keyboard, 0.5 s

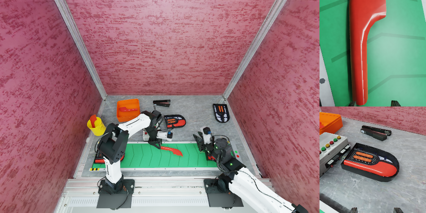R 237 721 373, -44 31 84, 88 -2 47, 34. L 8 800 337, 38 86 -34, -21 -28 -94, 33. Camera 892, 1 77 64, 100 -1 0

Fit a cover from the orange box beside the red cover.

L> a12 f11 w1 q3 l14
